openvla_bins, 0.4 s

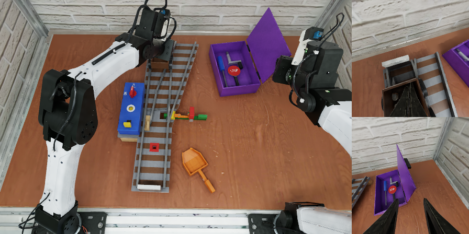R 325 -157 658, 13 -53 84, 98 20 -3, 49. L -41 -251 803, 24 -31 92, 94 31 -14, 0. Camera 716, 0 -44 -90

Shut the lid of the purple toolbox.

128 128 127 129 128 129 136 129 121 132 130 129 128 0
